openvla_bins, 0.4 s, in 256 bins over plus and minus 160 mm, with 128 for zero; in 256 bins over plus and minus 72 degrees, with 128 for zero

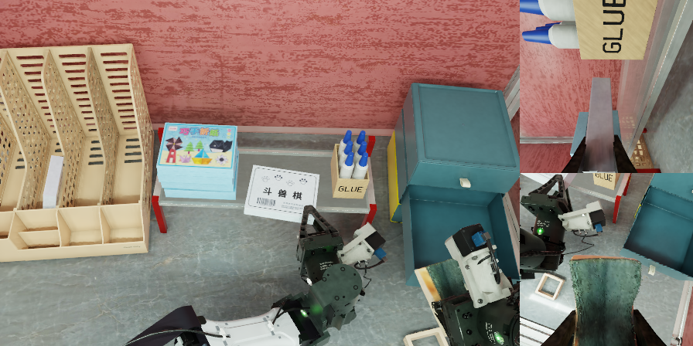R 264 178 670, -19 4 98, 95 -25 19, 47. L 86 75 879, -19 -81 56, -2 57 82, 23. Camera 925, 2 -58 -82

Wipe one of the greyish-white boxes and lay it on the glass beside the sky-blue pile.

128 128 128 128 128 128 114 128 128 128 128 128 128 0
